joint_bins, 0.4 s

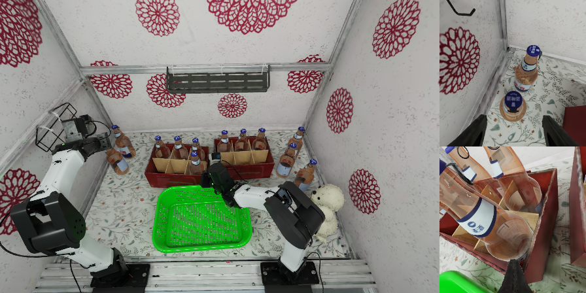R joints 42 100 51 21 5 34, 368 10 135, 72 52 -46, 32 -84 -44, 0. L joints 17 94 83 -29 -1 0, 452 450 258, 74 24 -63, 31 -95 1, 63. Camera -128 -63 865, 67 0 -74, -1 -100 -1

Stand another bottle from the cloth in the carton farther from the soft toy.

128 128 128 128 128 128 0 128 128 129 127 128 128 173
